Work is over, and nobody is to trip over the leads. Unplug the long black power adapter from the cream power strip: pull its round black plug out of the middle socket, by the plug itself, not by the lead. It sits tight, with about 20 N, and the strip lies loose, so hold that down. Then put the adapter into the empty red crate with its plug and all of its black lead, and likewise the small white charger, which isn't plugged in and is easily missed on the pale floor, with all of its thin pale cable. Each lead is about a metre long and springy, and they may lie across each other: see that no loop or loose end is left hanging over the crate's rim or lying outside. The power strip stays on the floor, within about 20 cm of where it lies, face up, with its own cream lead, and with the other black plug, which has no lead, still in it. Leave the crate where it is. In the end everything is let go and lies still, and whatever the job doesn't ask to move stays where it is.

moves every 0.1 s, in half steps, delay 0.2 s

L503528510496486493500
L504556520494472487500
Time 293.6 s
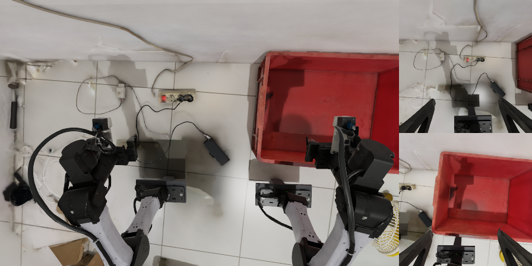C598 R566683232498589546600499505092 L417680231499586551600502499092

L503552516494474487500
L504554513494468485500
L506558519496462485500
L506548513494468487500
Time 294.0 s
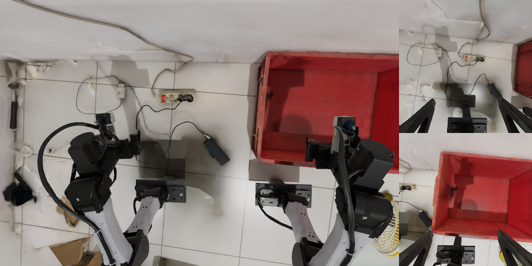C598 R566683232498589546600499505092 L417688234499588548600497508092

L504552513494464485500
L502560522493460483500
L504554515492468486500
L505562517491464484500
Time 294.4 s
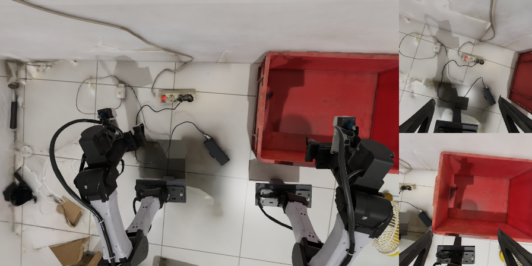C598 R566683232498589546600499505092 L418696237498589545597491523092

L505566524493460483500
L505554517494468487500
L504562515490464486500
L506566521491460484500
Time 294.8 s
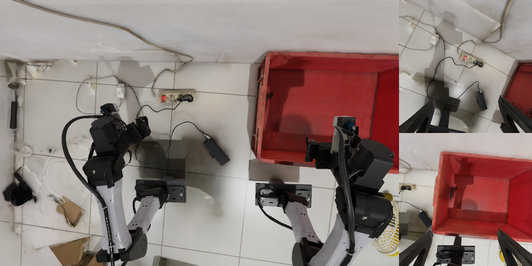C598 R566683232498589546600499505092 L418706240497591541591485540092

L504554515492468488500
L504564515489464484500
L506566521493460483500
L505554517494468487500
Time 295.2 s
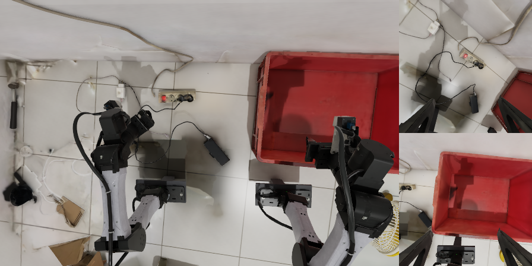C598 R566683232498589546600499505092 L419716243498593536582481554092

L508564512490466486500
L508568521491462484500
L508556514492470488500
L510566512489466484500
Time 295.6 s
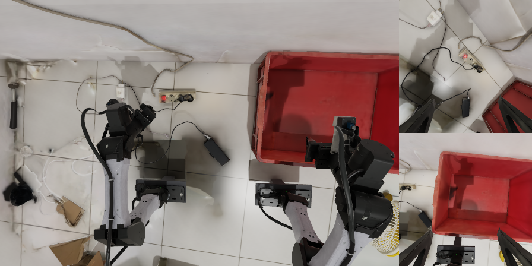C598 R566683232498589546600499505092 L419725247498594533570477568092

L510568520493462483500
L509556516494468485500
L514566511489466482500
L516568518492462479500
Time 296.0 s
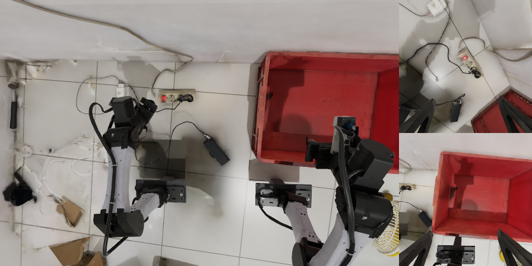C598 R566683232498589546600499505092 L419735250499596530556476579092

L515558514493470483500
L515566510488468481500
L516570518490462480500
L515556516493470483500
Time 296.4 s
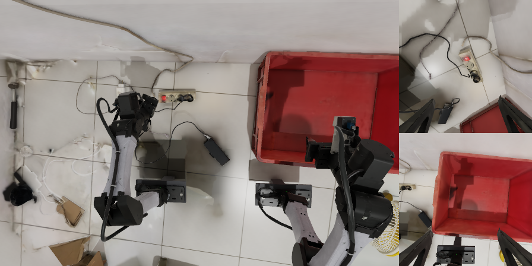C598 R566683232498589546600499505092 L419744253501597526541476588092

L514554513493468483500
L513548517496470485500
L513556515493470483500
L512544507492478486500
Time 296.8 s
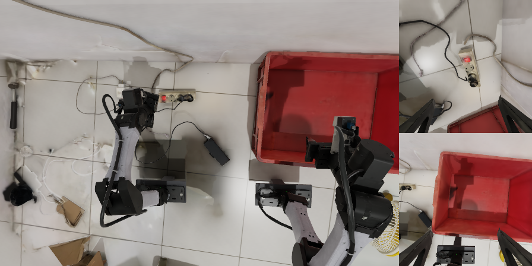C598 R566683232498589546600499505092 L420753256504597523525477594092

L511532509494480487500
L508524514499482490500
L508524519499482490500
L507522517498484492500
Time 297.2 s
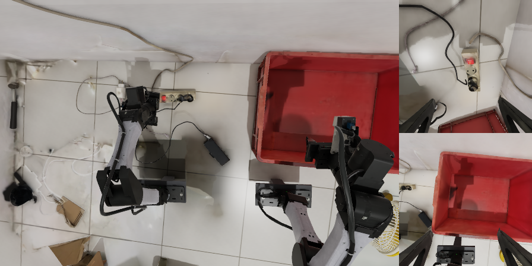C598 R566683232498589546600499505092 L421761256506598519514480597092

L505520517500486492500
L504514522502486493500
L505512524502488493500
L504512522500488492500
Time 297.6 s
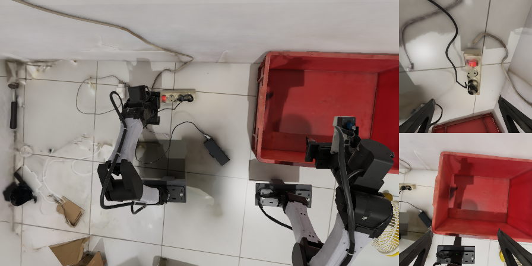C598 R566683232498589546600499505092 L421765256508598518507482598092

L504508522502490493500
L504502520505494494500
L504498520505496496500
L504498515
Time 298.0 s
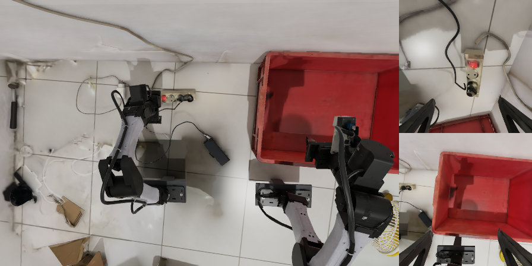C598 R566683232498589546600499505092 L422767257509598517502483598092

L504498513
L502498514
L501498512
L501498510
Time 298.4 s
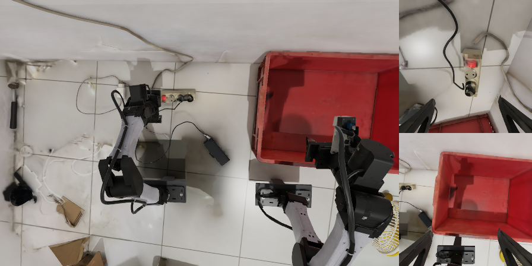C598 R566683232498589546600499505092 L422767258509598518501482598092

L502498506
L501498504
hold
hold
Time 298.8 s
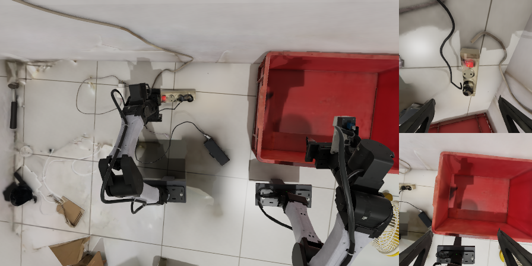C598 R566683232498589546600499505092 L422767259510598519500481598092

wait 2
R476514505502486499500 L496528507503502489500
R453526510503474497500 L493558512506504477500
R432534511505464496500 L494580508503506468500
R425530507507460496500 L498586499502510464500
R426528505507458496494 L511574501504512470500
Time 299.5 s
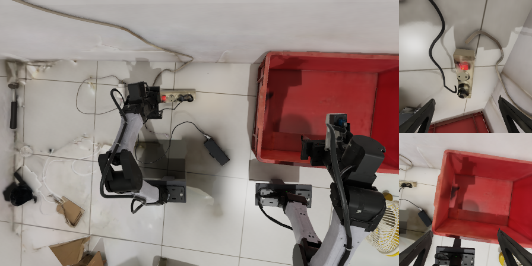C598 R562687234495589545599499513092 L421772263516596523498477597092

R426530505507458496494 L519562507505514476500
R427530507508456498495 L524548512504512484500
R424530505508456498500 L522542517504508491500
R423530506508456498500 L521540515503506495500
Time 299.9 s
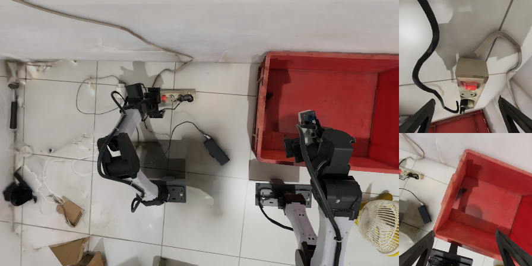C598 R550694236488588546594496533086 L421786263530593523497477597092

R422530504508454498500 L520540513
R424532503508456498500 L521534508499504498489
R424536505506454498500 L520524505497504497489
R423542506503454497494 L516518506498502499487
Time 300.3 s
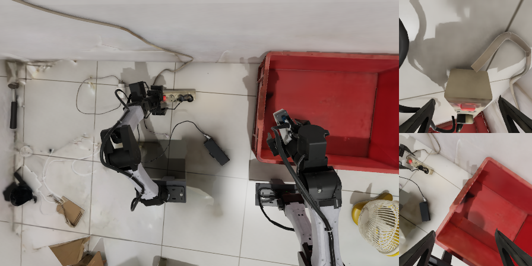C598 R538700238479587545584492553084 L423793267532591525498475597089

R423550508501454498494 L514516506499502498492
R421554506501454498495 L513512500
R423556506503454497500 L512508497
R423556506503454497500 L509504495
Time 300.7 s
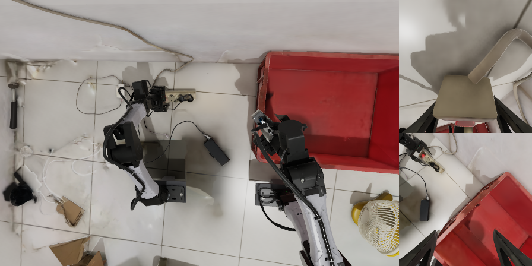C598 R526706240471586542570489570078 L424796268533591524498475597074

R424558503501454498500 L510502497
R446542499499466498500 L510502497
R448542499501466498500 L510502497
R440544503504464499500 L508502498
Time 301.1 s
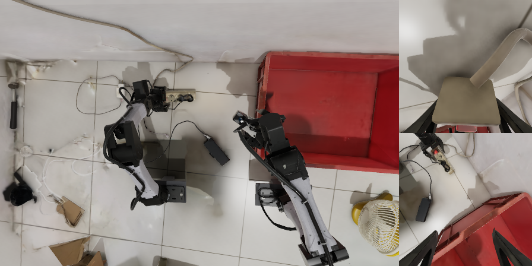C598 R515715242465586537553486583077 L424797268533591524498475597074

R448540499502468499500 L503502497
R446550495499466498495 L501502498500500500460
R442550500502464499495 L501500498500500500460
R448544499500468500500 L501500498500500500460
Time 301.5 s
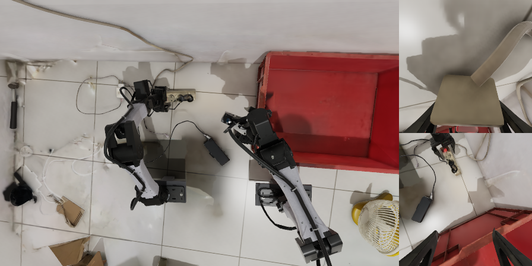C598 R508722243461586533540483590076 L425797268534591524499475597064

R446552495499468498500 L500502494498500501460
R441554498502464499500 L501502496498500501460
R447548497499468498500 L501502496498500501460
R449554496499466498500 L507496488
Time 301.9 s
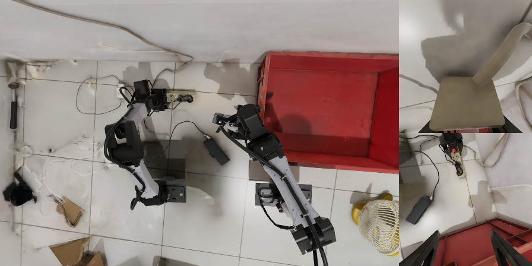C598 R500729245457586529526481595072 L425797269533591524498475597050

R440548503504464501500 L513492482
R443538504504468501500 L515490479
R439540505502466501494 L526490467498498501490
R432536516507464504494 L534490459496496499490
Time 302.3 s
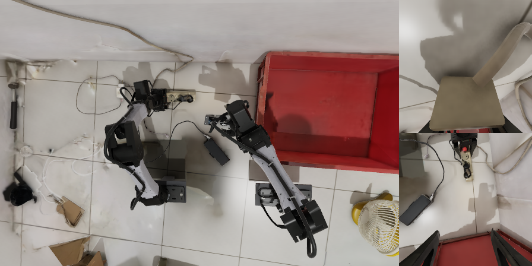C598 R493740245456587522511482598072 L426797268533591525498474597050

R436528517508468506500 L531490458496496499490
R436536510506466505500 L531490458496494499490
R431538512507464504500 L533490455496494499490
R435530513507466504500 L529490458495494497490
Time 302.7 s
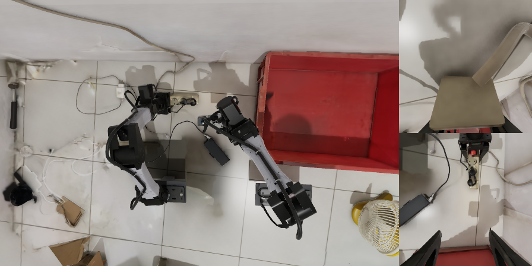C598 R486749245455588515497481598067 L430797264533591526498474596050

R434538509506464505500 L532490459495494497490
R431540514507462504500 L533490457495492497490
R437536512506466505500 L531490458495494497490
R436540508506466505495 L525490466495494497490
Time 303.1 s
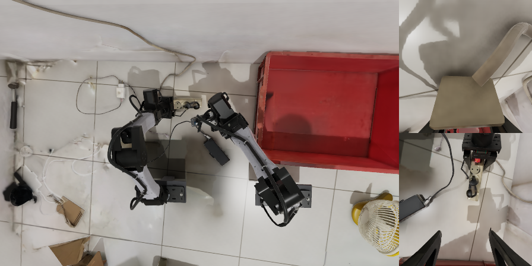C598 R478757247454588509481480596067 L434797260532591526497473596050

R436536510506466507495 L517490474495494497490
R438536510506468505500 L514490477494494495490
R453522503504476505500 L511490480495496497490
R459516502504478505500 L510492483497496497490
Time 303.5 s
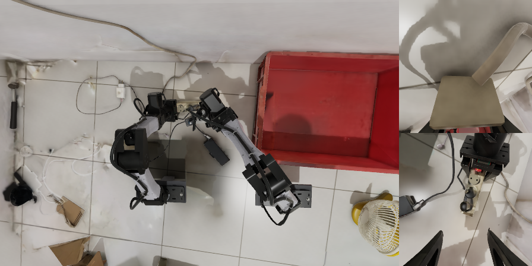C598 R470766249454589504467478592062 L437797256531591526496474596050

R461512503502480506500 L508492483497496497490
R461516503501480504500 L508492483497498497490
R466518497501482504500 L506492484495498497490
R469514494501484504500 L506492484495498497490
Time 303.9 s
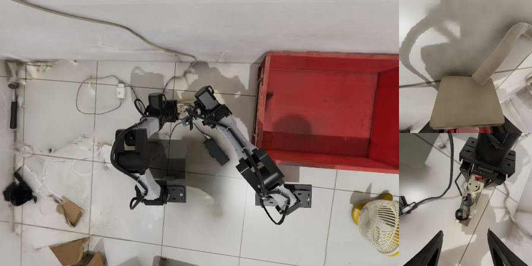C598 R466769250453588502459476588062 L437797256531591527495474596050

R472512496499486504500 L505492490
R470510498499488504500 L505494494
R472510498499488504500 L502494499
R472512496499488502500 L501494502
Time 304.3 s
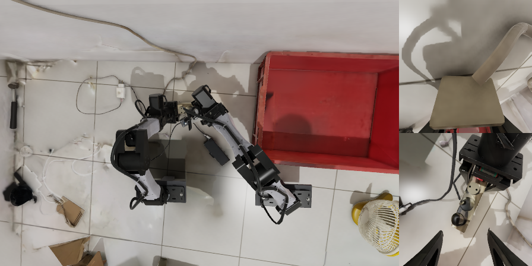C598 R463772250454589500454476585062 L438797254531592526495475597050

R476506497499490502500 L501496504
R480502495499492504500 L501496504
R484500496497492505500 L501496504
R486498496497494505500 L501496504
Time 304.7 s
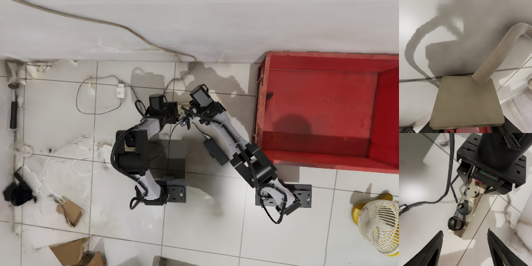C598 R461774251454589499451475584062 L438797254531592525494476597050

R484498496497494505500 L501496504
R486500496497496505500 L501496504
R489500497 L499498504
R493500496 L499498504
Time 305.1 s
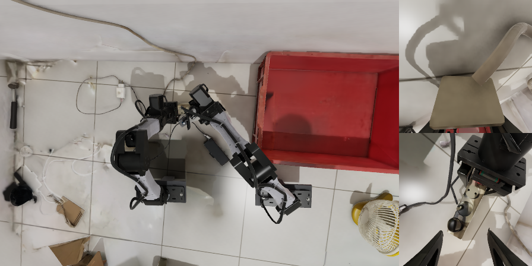C598 R461774251453588499451475583062 L438796254531592525494476597050

R494500495 L499498504
R496498499 L499498504
L499498504
L499498504
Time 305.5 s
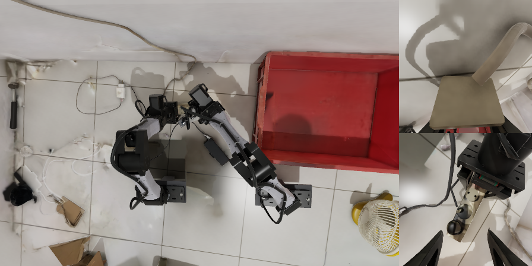C598 R460774250452588497450475583062 L438796254531592525494476597050

L501498504
L501498504
R488520495498502499495
R475536493495504497495
R478536490493504498500
R478536490493508498500
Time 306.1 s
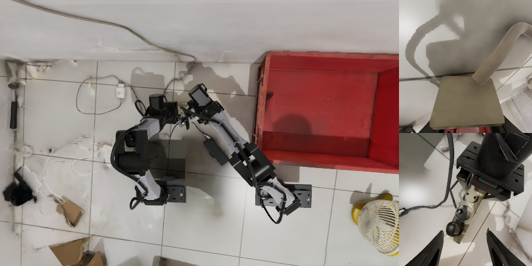C598 R458775250452588497449475583059 L438796254531592525494476597050

R479526498494510500500
R478524502496510501500
R484516503498508501500
R491516505498506501495
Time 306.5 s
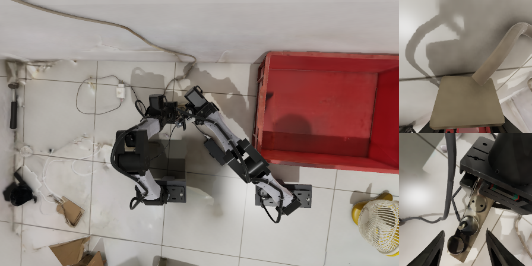C598 R455782248454588494450480584057 L438796254531592525494476597050

R493514510501506502495
R495516510501506502500
R496514507
R498512509
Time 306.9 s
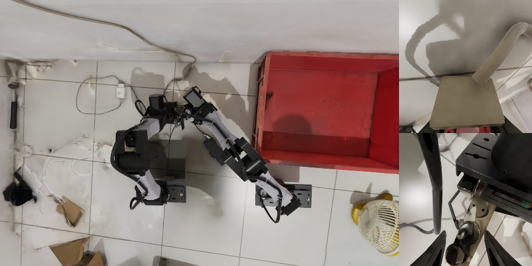C598 R454785248453588493451481585053 L438796254531592525494476597050

R497512511
R498514513
R499512511
R498506509
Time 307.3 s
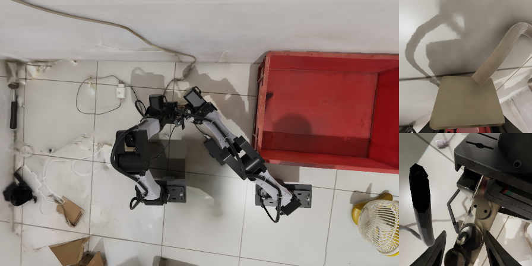C598 R453787248454588493451481585053 L438796254532592525494476597050

R499500511
R499498511
R499498511
R498500509501504502460
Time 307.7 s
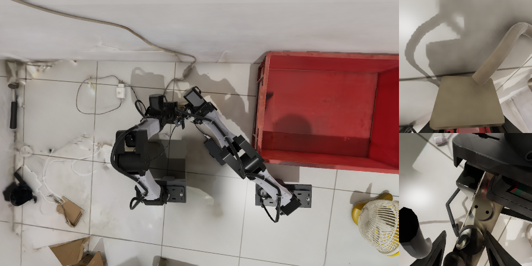C598 R453789248454588493451481585053 L438796254532592525494476597050

R500500508501504502460
R504502501498502499465
R504502499498502499465
R502502499500500500465
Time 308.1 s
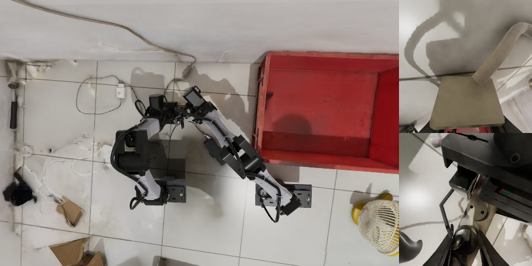C598 R452788249453588494452480585035 L438796254532592524495476597050

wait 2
R501502498
R501502498
R501502498
R501502498
R503502497
R503502497
R501502498
R503502497
R503502497
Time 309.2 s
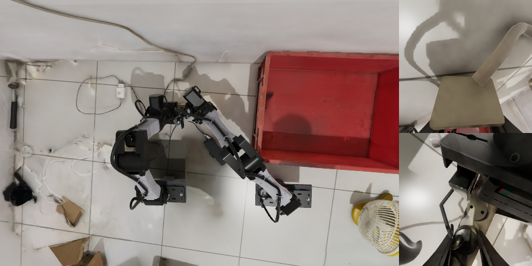C598 R452788249452588494452480586035 L438796254532592524495476597050

R503502497
R503502497
R503502497
R498492492496498501490 L488514487495496506490
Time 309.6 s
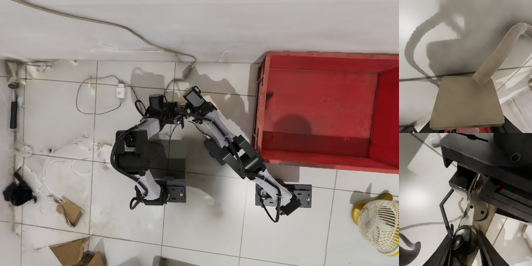C598 R452788249452588495452479586035 L438796254531592524495476597050

R492482488495498504490 L476530474489496514490
R488474487493496506490 L467534474489494518490
R485464484492496509490 L460536476490492522490
R482456482491494511490 L454540478490492524490
R479446479489494512490 L446544478491490528490
R476438474487492514490 L437544485492488531490
R473430470486492517490 L430546489494486535490
R470420467485490519490 L419546494497484538490
R466412462481490520490 L412548499498482542490
R462402457480488523490 L404546505501480546490
R459394454480486525490 L396542514504478549490
R457394454480488525490 L395544512502478549490
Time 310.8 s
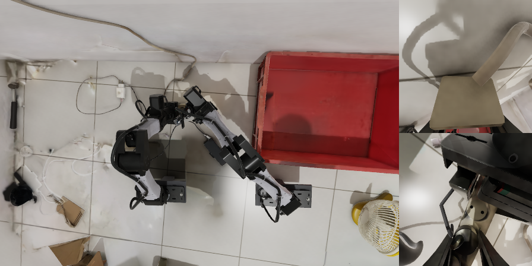C598 R453788249452588494452480586035 L439797253532592524495476597050

R457396454480488525490 L395544512500478550490
R472376454480488525490 L418536505499482538490
R483358455480488525490 L438530501496488530490
R479362456480488525490 L434532503497486532490
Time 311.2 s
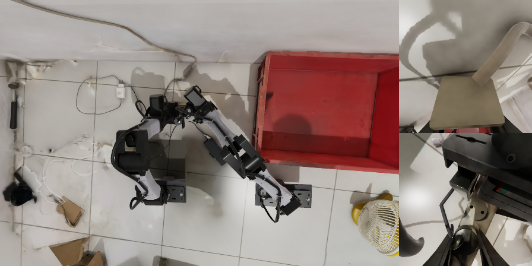C598 R453788249453588493452480585035 L439796254533591525495475597050

R482362459481488526490 L442528500498488528490
R483418486495492520490 L457526490493492519490
R499438496499496511490 L484524473489502512490
R503434503503496510490 L494522471490504507490
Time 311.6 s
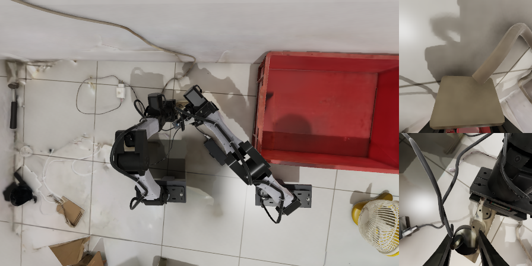C598 R453774243447583483450486586035 L436796257528592529492472596050

R501424512507498510490 L499520469489506505490
R501422518509498510490 L503518468488508503490
R502426522509498510490 L505516467488508501490
R504430522509500510490 L506514471490508501490
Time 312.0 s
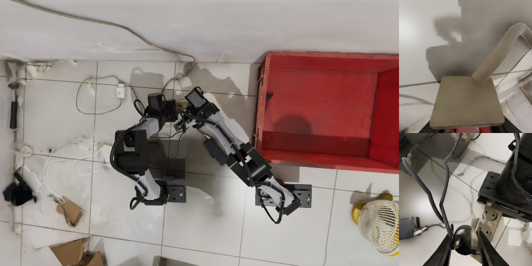C598 R454772240448583479449489585035 L436796256528592528491473596050

R502432522509500510490 L509512474494508500490
R504430522509500510490 L512508476493510498490
R502432520509498510490 L511508474493510498490
R500438521509498510490 L512508476493510498490
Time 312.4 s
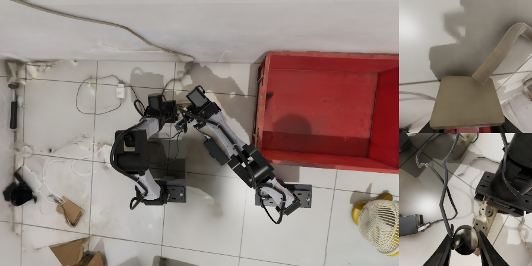C598 R456769240448582479449489585035 L436797255529592526491476597050

R495444520509500510490 L510508476494510500490
R494446521509500510490 L510508478496510499490
R495446518509500510490 L508508479496510499490
R495446518509500510490 L510510476494510500490
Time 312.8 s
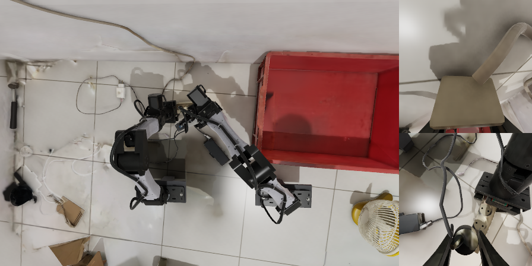C598 R457768240448582479448489585035 L436797255529592526491476597050

R494452516509500508490 L508508479496508499490
R495472512506500505490 L508508483496508499490
R497492505 L508508483496506499490
L508506485
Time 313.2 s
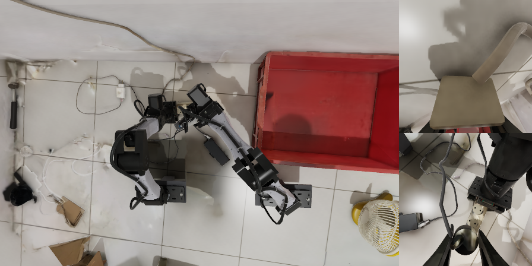C598 R456762242444581482449484585035 L437797254530592525493476597050

L507506488
L505506488
L505506488
L505506490
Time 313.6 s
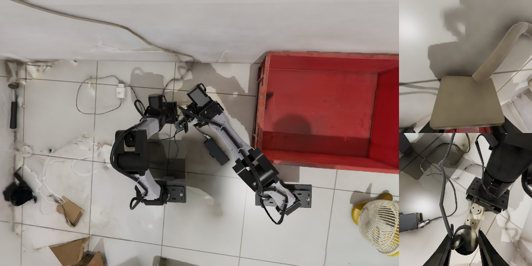C598 R456761242444581482449484584035 L437797254530592524495476597050

L504506491
L504504491
L502504491
L502504493
R500504500 L502504493
R500504500 L500504494
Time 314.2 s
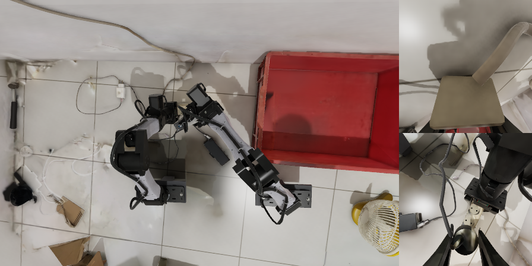C598 R456761243444581482449483584035 L437797253530592524495477597050

R502506499 L500504494
R502506499 L500504494
R501506498 L500504494
R502506499 L501504496
R502506499 L499504496
R502506499 L499504496
R502506499 L499504496
R501504498 L499504496
R501506498 L499504496
R501506498 L499504498
R501506498 L499502498
R501506498
R501506498 L499502496
R501504498 L499502498
R501504498
R513476494 L499502498500498500508
R522448491
R529420492 L500500500500500500500
R519412501508500506490 L497498505
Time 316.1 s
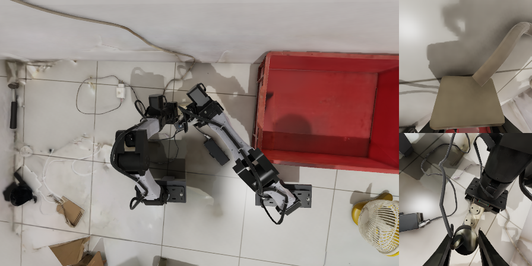C598 R457761242445581480449486585035 L438797253531592523495477597050

R526398509510510507490 L495500504501500504514
R540400507507518504490 L494502502
R552406506502524499490 L490500509504500505496
R558412514501536498490 L481494522507500508504
